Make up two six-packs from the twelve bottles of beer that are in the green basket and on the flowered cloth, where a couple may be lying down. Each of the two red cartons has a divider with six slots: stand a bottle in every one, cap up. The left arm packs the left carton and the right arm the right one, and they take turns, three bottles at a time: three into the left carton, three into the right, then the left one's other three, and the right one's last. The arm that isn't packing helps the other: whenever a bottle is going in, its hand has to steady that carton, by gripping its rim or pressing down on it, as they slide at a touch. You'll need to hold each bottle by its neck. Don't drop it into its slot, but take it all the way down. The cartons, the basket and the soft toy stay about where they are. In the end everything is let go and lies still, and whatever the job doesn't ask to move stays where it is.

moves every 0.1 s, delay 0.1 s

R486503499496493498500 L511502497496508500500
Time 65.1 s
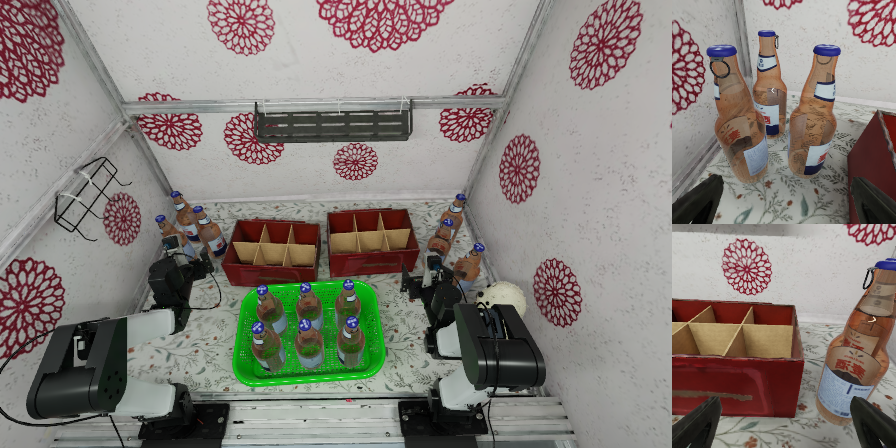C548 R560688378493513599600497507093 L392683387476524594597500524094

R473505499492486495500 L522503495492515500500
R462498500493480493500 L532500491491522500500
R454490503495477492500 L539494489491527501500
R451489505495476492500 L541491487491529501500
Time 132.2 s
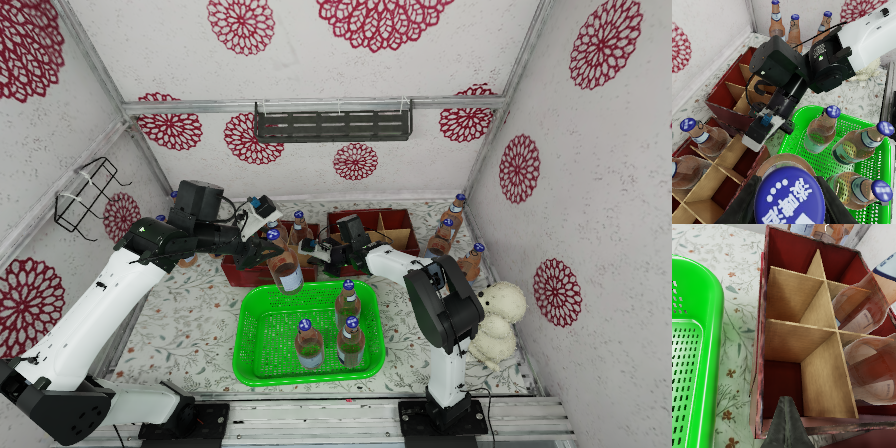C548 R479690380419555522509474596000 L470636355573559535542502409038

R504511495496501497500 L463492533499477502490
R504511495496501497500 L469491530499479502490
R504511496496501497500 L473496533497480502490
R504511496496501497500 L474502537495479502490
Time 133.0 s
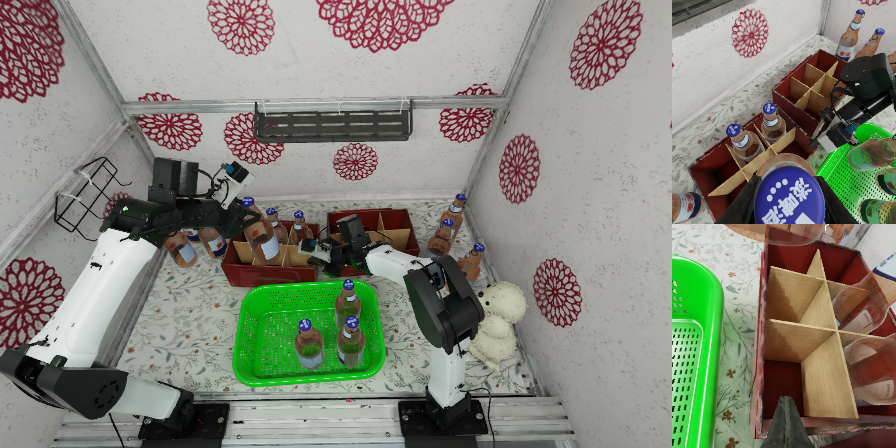C548 R479690380419555522509474596000 L453631376555559559571503430038

R504511496496501497500 L469499538498476501490
R504511496496501497500 L467498539498476501490
R504511496496501497500 L469500536498477501490
R504511495496501497500 L468502538498477501490
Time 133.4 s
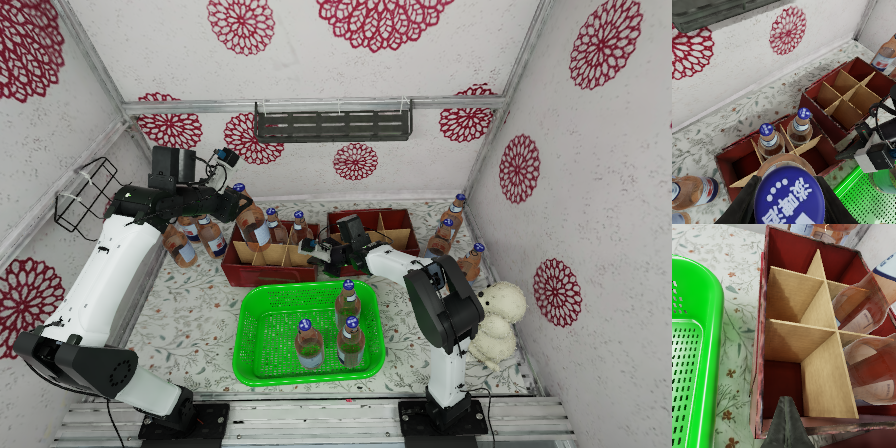C548 R479690380419555522509474596000 L446630387544560567583502444038

R504511496496501497500 L467505539497476501490
R504511496496501497500 L469506535497478501490
R504511495496501497500 L469508537496477501490
R504511495496501497500 L470510536496477501490
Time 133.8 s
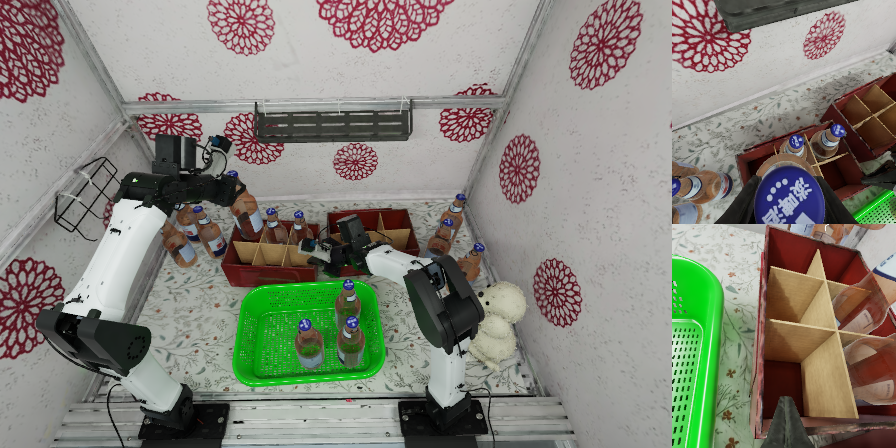C548 R479690380419555522509474596000 L439630399532561572591501459038

R504511495496501497500 L472510536496478500490
R504511496496501497500 L477509525497482501490
R504511496496501497500 L479511519496485501490
R504511495496501497500 L482511515496486502490
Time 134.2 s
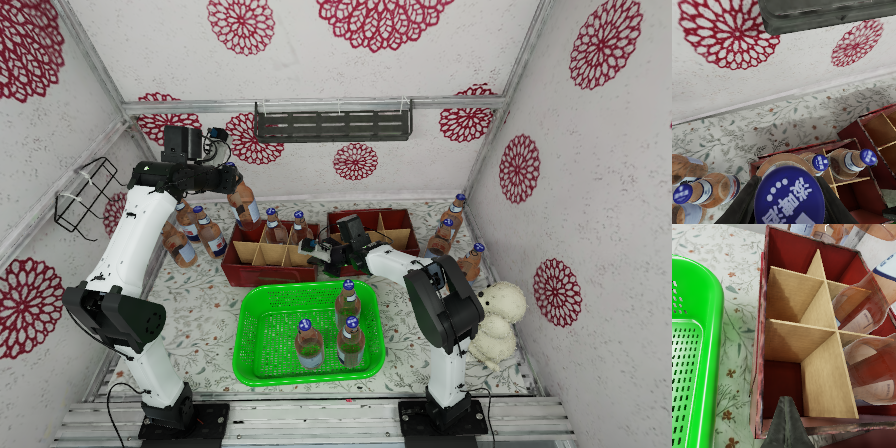C548 R479690380419555522509474596000 L434633409523563575596499472038

R504511495496501497500 L483510515497487501490
R504511496496501497500 L484510515498488502490
R504511495496501497500 L485509510498489502490
R504511496496501497500 L486508508500490502490
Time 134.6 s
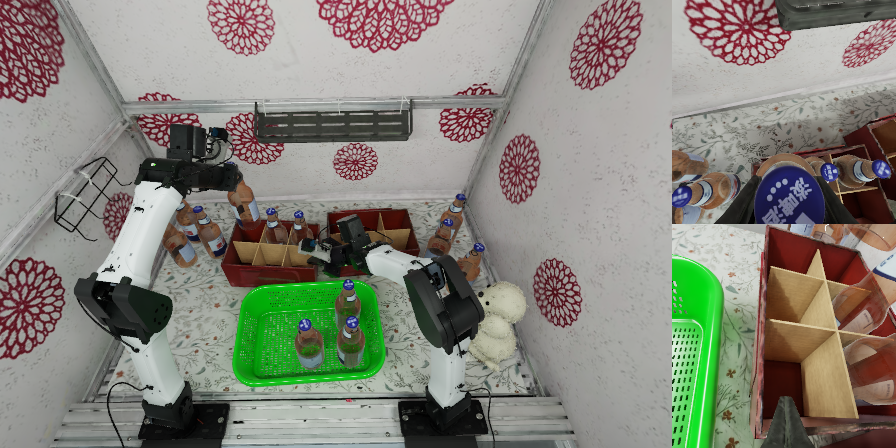C548 R479690380419555522509474596000 L433636414520565574597497477038

R504511496496501497500 L487507505502491502490
R504511495496500497500 L488506504502492502490
R504511495496501497500 L488507502501492503490
R504511495496501497500 L487502497501492503490
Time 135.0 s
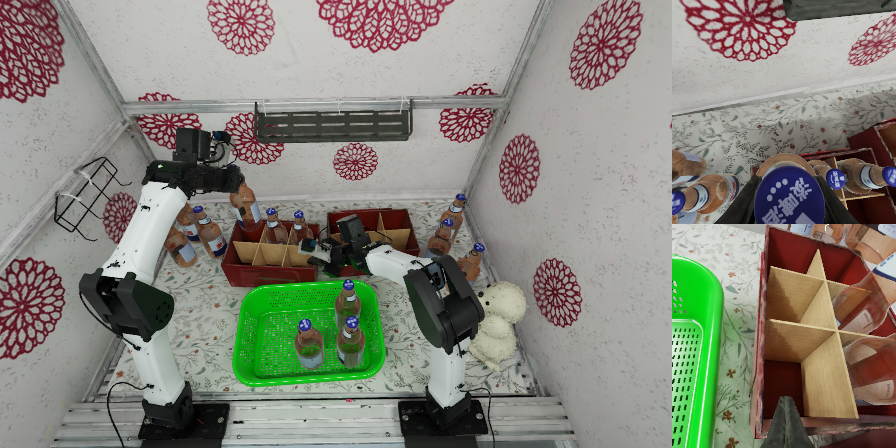C548 R479690380419555522509474596000 L433640416518566573598497478038

R504511496496501497500 L487500497502492503490
R504511496496501497500 L488501496501493502490
R504511495496501497500 L487496494502493502490
R504511495496500497500 L488491494503493502490
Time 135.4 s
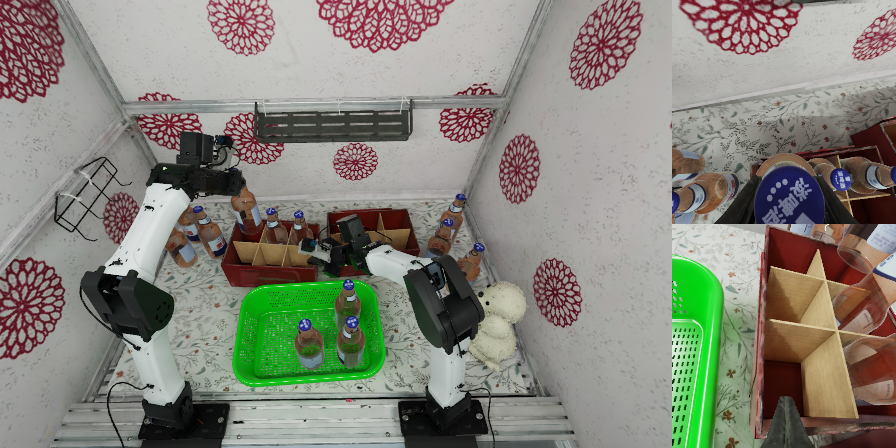C548 R479690380419555522509474596000 L433643416518567572598497478038

R504511496496501497500 L488489494503493502490
R504511495496501497500 L488487494503493502490
R504511496496501497500 L488487494503493502490
R504511496496501497500 L488487494503493502490
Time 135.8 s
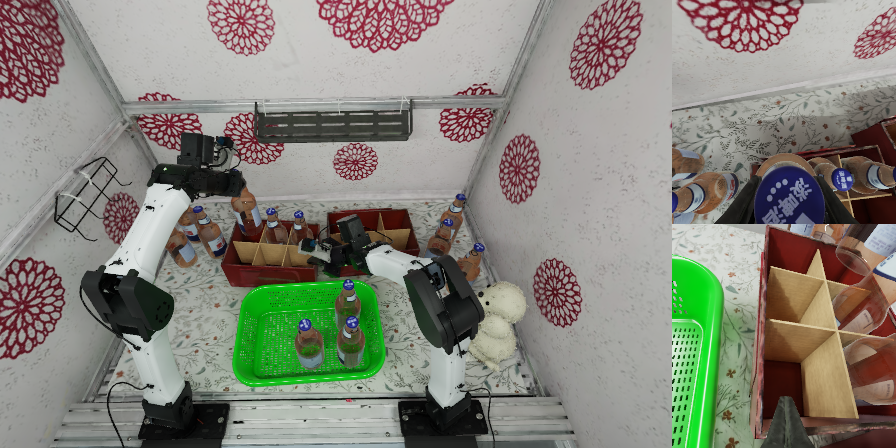C548 R479690380419555522509474596000 L432644416518567572598497479038

R504511495496501497500 L489487494503494502490
R504511495496501497500 L491488494503495502490
R504511496496501497500 L494493496502497501490
R504511496496501497500 L497500499
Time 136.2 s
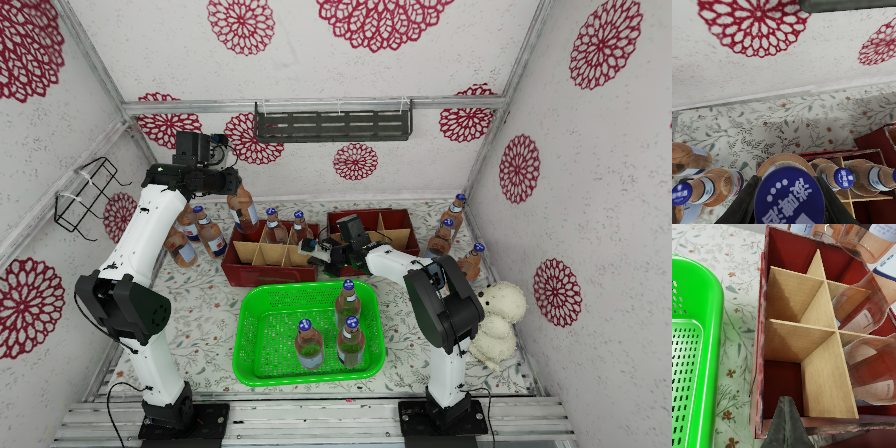C548 R479690380419555522509474596000 L430640414514565575599499483038

R504511495496501497500 L499506502
R504511496496501497500 L500508504
R504511496496501497500 L501507504
R504511495496501497500 L501505504
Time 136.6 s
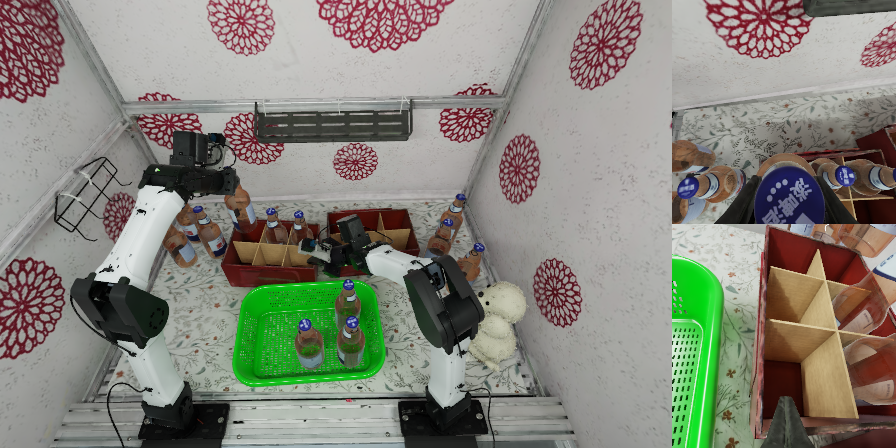C548 R479690380419555522509474596000 L429639414513565575599499484038

R504511495496500497500 L501505504
R504511496496501497500 L501505503
R504511496496501497500 L501505503
R504511496496501497500 L501505503
R504511495496500497500 L501505502
R504511495496501497500 L501506502
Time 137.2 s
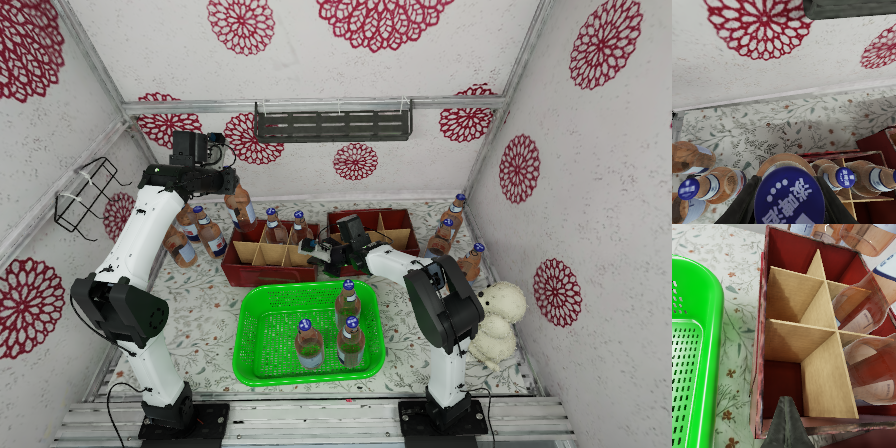C548 R479690380419555522509474596000 L429639414513565575599499484038

R504511495496501497500 L500505502
R504511496496501497500 L501508505500500501490
R504511496496501497500 L501510507502500500490
R504511496496501497500 L500514507
R504511496496501497500 L500514504
R504511496496501497500 L500507501502500500490
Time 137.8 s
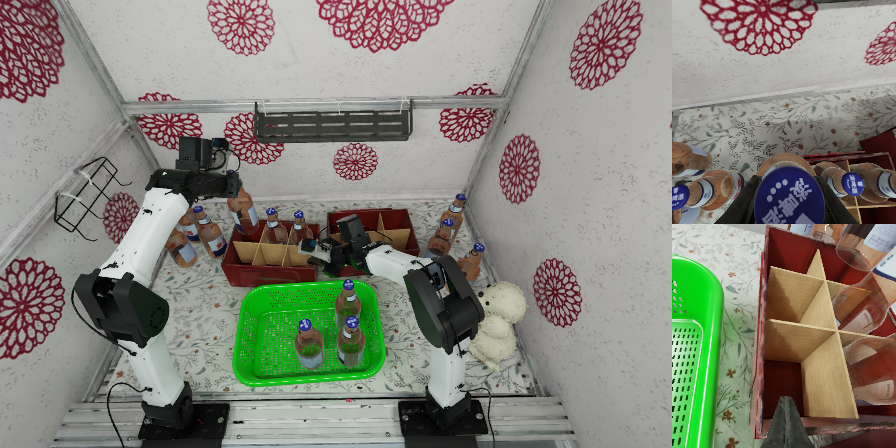C548 R479690380419555522509474596000 L430645416512566574599499484038

R504511495496501497500 L499499499503500500490
R504511495496501497500 L499494498505500500490
R504511496496501497500 L500494498505500500490
R504511495496501497500 L499495496505500500490
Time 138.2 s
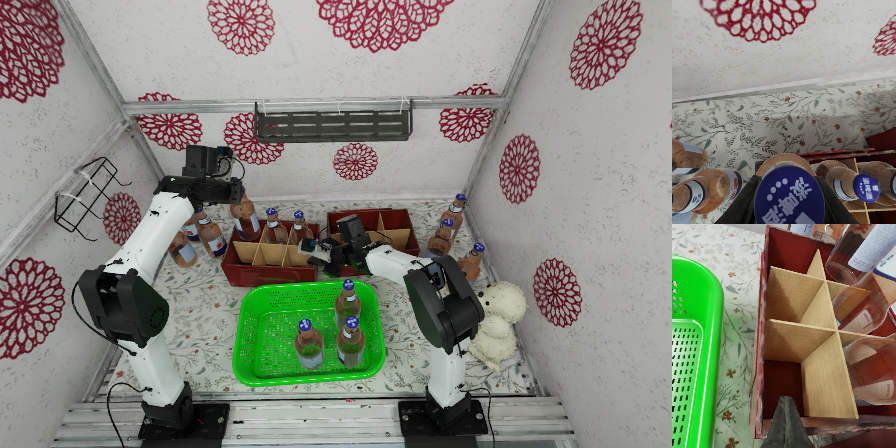C548 R479690380419555522509474596000 L430653417512568573599499484038

R504511495496501497500 L499490495505500499490
R504511495496501497500 L500484494506500499490
R504511496496501497500 L499481493506500499490
R504511495496501497500 L499480492506500499490
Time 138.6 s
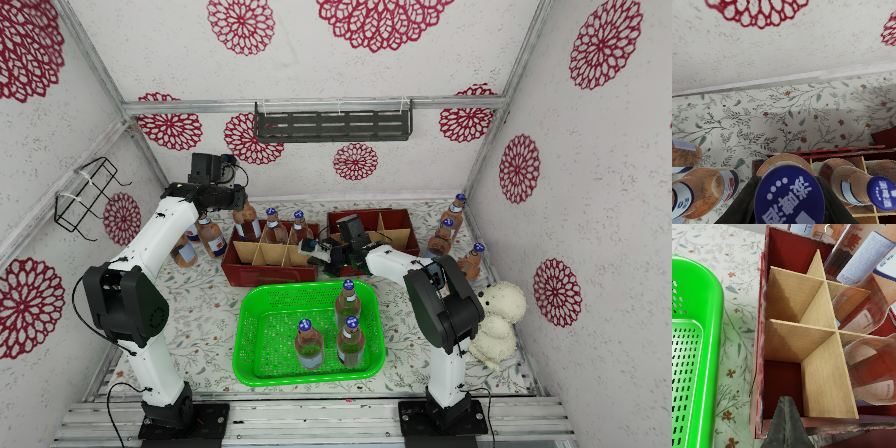C548 R479690380419555522509474596000 L430659417512569572599499484038

R504511495496501497500 L499480491505500500490
R504511496496501497500 L499479491505500500490
R504511496496501497500 L499476491505500500490
R504511496496501497500 L499476491505500499490
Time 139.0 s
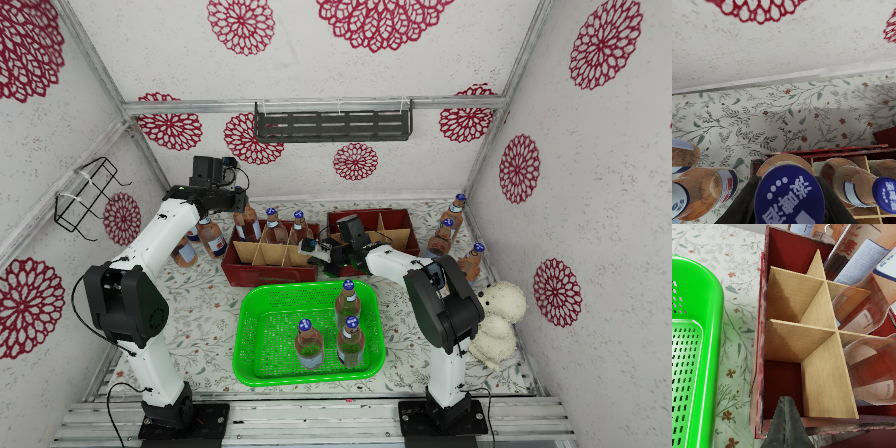C548 R479690380419555522509474596000 L430661417512569571599499484038

R504511495496501497500 L499475491505500499490
R504511495496501497500 L499475491505500499490
R504511496496501497500 L499475491505500500490
R504511496496501497500 L499475491505500500490
R504511495496501497500 L499476491505500500490
R504511495496501497500 L499482493504500500490
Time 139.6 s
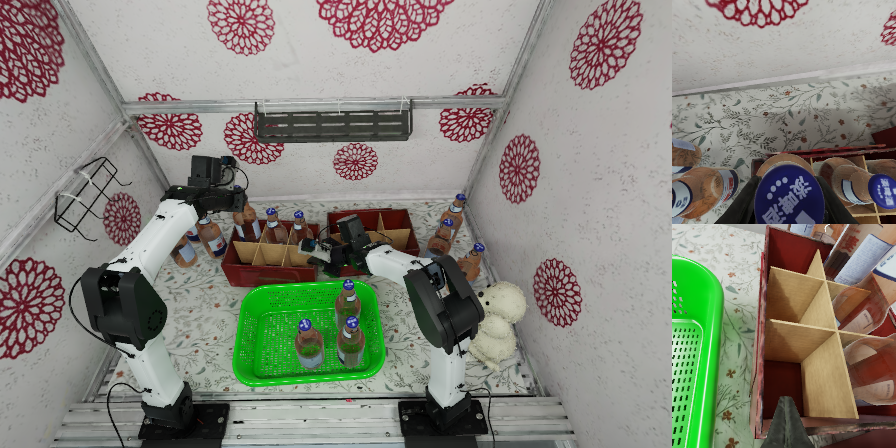C548 R479690380419555522509474596000 L430658417512567573599499484038

R504511495496501497500 L500492496
R504511495496501497500 L500503500
R504511496496501497500 L501510502
R504511496496501497500 L501511502
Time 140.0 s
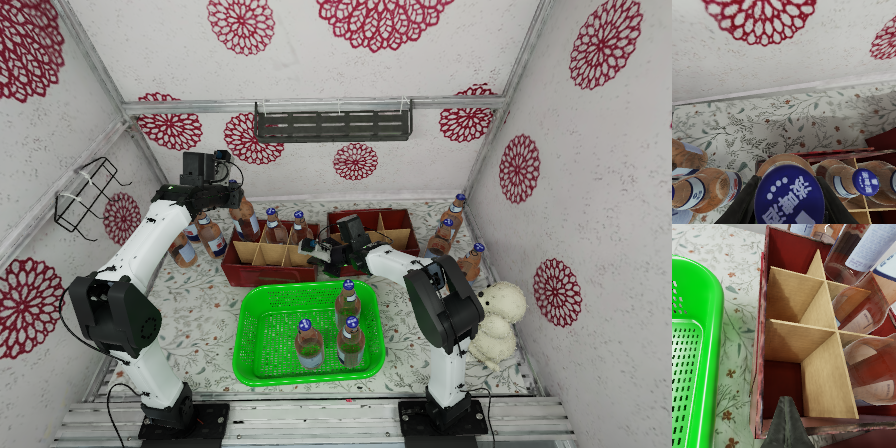C548 R479690380419555522509474596000 L429652415512564576599499485038

R504511496496501497500 L501509503
R504511496496501497500 L500508503
R504511495496501497500 L500508503
R504511495496501497500 L502509508501500500490
R504511496496501497500 L503511513503500500490
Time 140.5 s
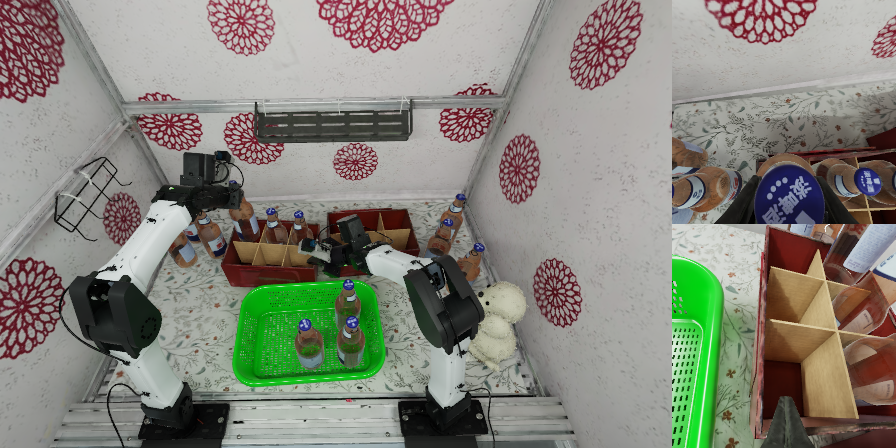C548 R479690380419555522509474596000 L429652415512564576599499485038

R504511495496501497500 L502521514504500499490
R504511495496501497500 L502528513504500499490
R504511496496501497500 L502535511504500499490
R504511495496501497500 L502533509504501499490
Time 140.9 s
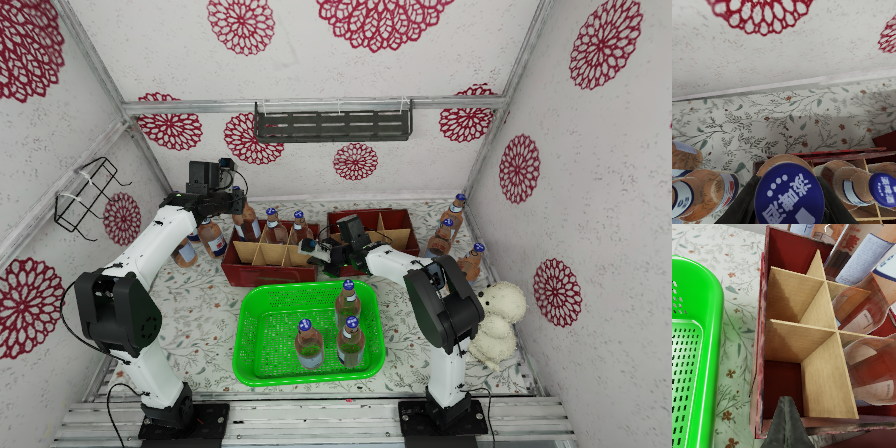C548 R479690380419554522509474596000 L429661416512564576599499485038

R504511495496501497500 L501530508504500499490
R504511496496501497500 L502528508504500499490
R504511495496501497500 L503523507504501499490
R504511495496501497500 L502521507503500499490
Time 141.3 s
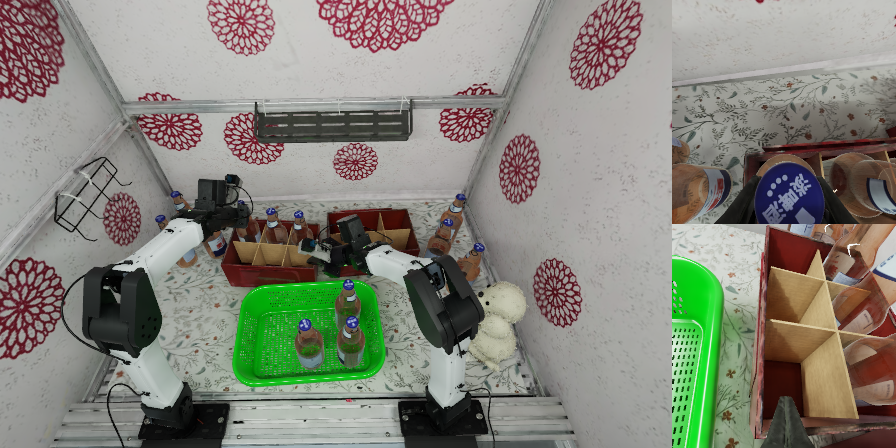C548 R479690380419554522509474596000 L429674415512565575599499485038

R504511495496501497500 L501517506
R504511496496501497500 L501514505
R504511495496501497500 L501514504501500500490
R504511495496501497500 L501518502
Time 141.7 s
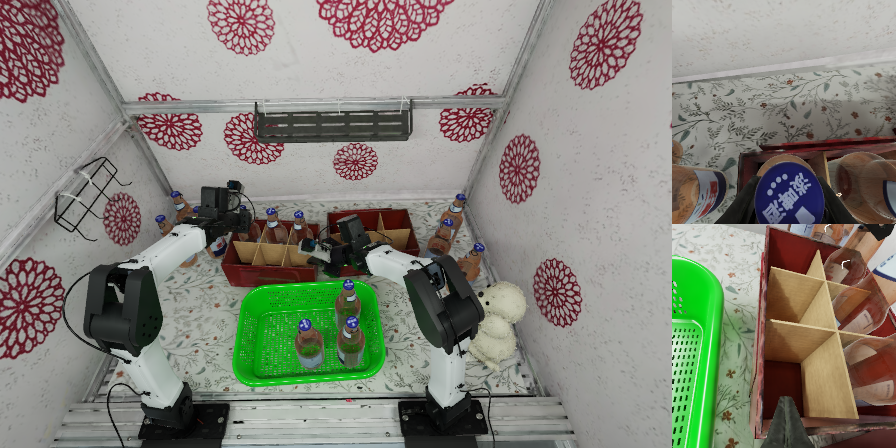C548 R479690380419554522509474596000 L429678416512564576599499485038

R504511495496501497500 L500532496494500501490
R504511496496501497500 L498546490488500502490
R504511495496501497500 L498545490487500502490
R504511495496501497500 L498545489487500502526
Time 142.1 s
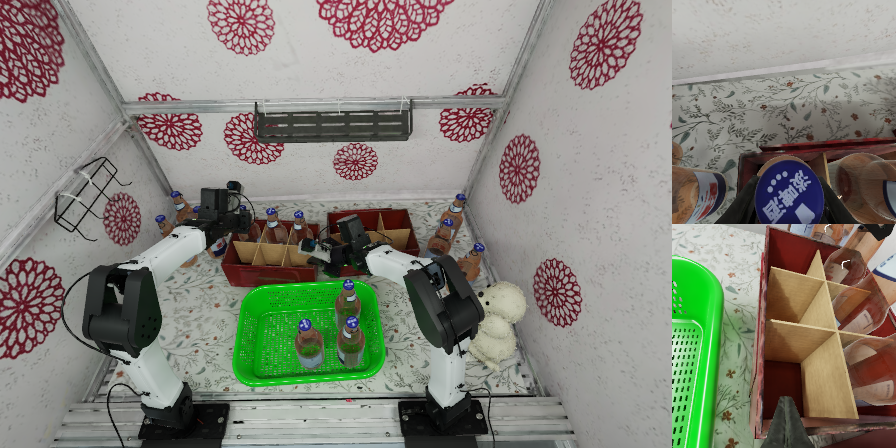C548 R479690380419554522509474596000 L429678416512563577599499485038

R504511496496501497500 L498545488487500502526
R509493492494500496500 L498533485490500501524
R514475487491500494500 L496532474486500502500
R514461489493500495500 L495533468483500502500
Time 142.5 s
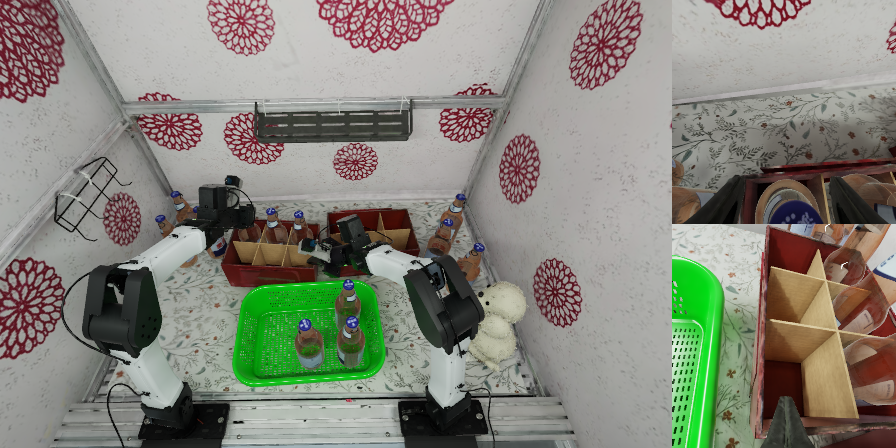C548 R479690380420556521509476597000 L430672419513554583599500485063

R512447492498500498500 L495531466483501502500
R508437500505500502500 L495536467482501503500
R504433506509500505500 L496547469479501503500
R501439510512500506500 L497551468476501503500
